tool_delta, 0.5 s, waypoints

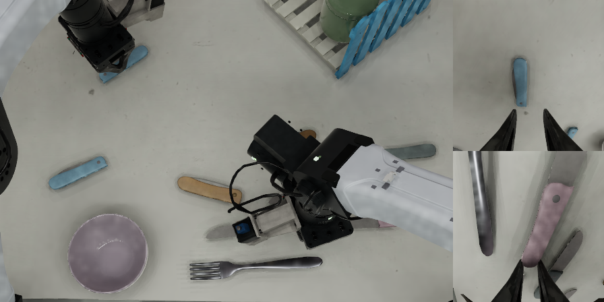R 114 833 176, 3 100 -1, -34 2 94, 20. L -184 795 422, 9 100 1, 62 -5 -78, 36. Camera 853, -1 95 32, 100 1 0

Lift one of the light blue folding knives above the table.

R500498502501500500480 L486489512505489500501
